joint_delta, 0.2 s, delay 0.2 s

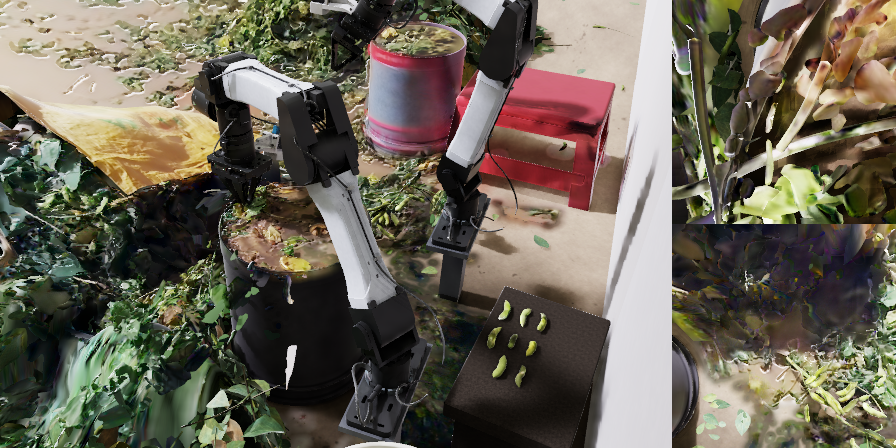R joints -12 76 96 -83 -5 -11, 273 -274 504, 47 0 -88, 0 -100 0, 94. L joints -30 124 118 -87 0 75, 351 28 332, -4 3 -100, -97 25 5, 10. Camera -196 923 1048, 30 -74 -60, -93 -38 0

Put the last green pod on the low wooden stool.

R500500500500500500501 L500476564450498500498
